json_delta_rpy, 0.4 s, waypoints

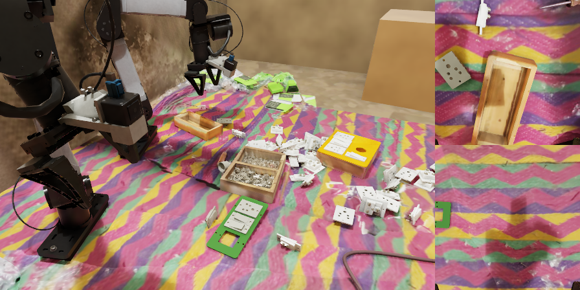R 214 -389 302, 46 -4 -89, -29 -95 -10, 92. L 219 298 183, 14 0 -99, -37 -93 -5, 92. Camera 404 -706 542, -13 86 -49, 99 15 0

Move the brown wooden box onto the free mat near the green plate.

{"right": {"position": {"x": -34.8, "y": -87.1, "z": -0.5}, "rotation": {"roll": 2.2, "pitch": -2.4, "yaw": -6.7}}, "left": {"position": {"x": -23.8, "y": 26.0, "z": -95.3}, "rotation": {"roll": -0.1, "pitch": 8.5, "yaw": -13.3}}}
